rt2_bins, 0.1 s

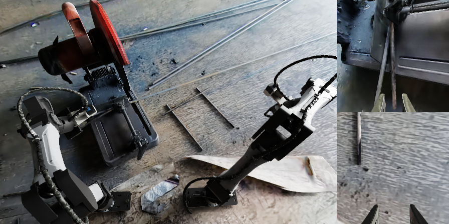R 308 -491 128, 36 24 -90, 53 -85 -2, 38. L 284 292 160, 57 -20 -80, -76 -49 -42, 22. Camera -101 -32 842, 52 -3 -86, -5 -100 0

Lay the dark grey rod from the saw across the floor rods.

0 128 128 128 128 128 128 150 130 132 122 126 126 128 193
